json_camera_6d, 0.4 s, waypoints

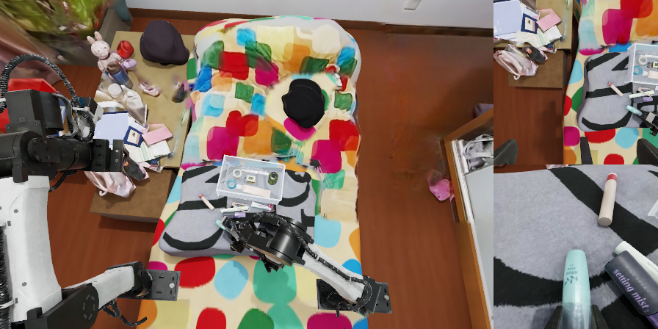R -69 247 979, -70 -18 69, 55 -76 36, 20. L -330 -25 596, 2 -5 100, 100 6 -1, 94. Camera 1016, 1 -41 -91
{"right": {"position": [-0.069, 0.247, 0.979], "rotation": [-0.462, -0.629, -0.625, 0.548, -0.757, 0.356], "gripper": 0.020}, "left": {"position": [-0.330, -0.025, 0.596], "rotation": [0.055, -0.997, -0.049, 0.998, 0.055, -0.012], "gripper": 0.094}}

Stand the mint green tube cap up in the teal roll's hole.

{"right": {"position": [-0.069, 0.222, 0.924], "rotation": [-0.458, -0.646, -0.611, 0.554, -0.745, 0.372], "gripper": 0.009}, "left": {"position": [-0.330, -0.025, 0.596], "rotation": [0.055, -0.997, -0.050, 0.998, 0.056, -0.013], "gripper": 0.094}}
